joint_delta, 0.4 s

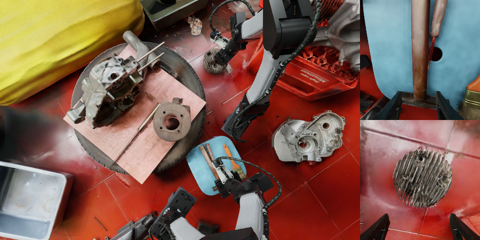R joints -48 117 47 -12 -8 -40, 228 -466 134, 19 -2 -98, -12 -99 -1, 82. L joints -118 110 48 -37 -9 -94, -90 24 170, 21 6 -98, -40 -90 -14, 47. Camera 150 0 971, 7 -10 -99, -80 -60 0

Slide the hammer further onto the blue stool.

R500500500500500500501 L502479488511515515501
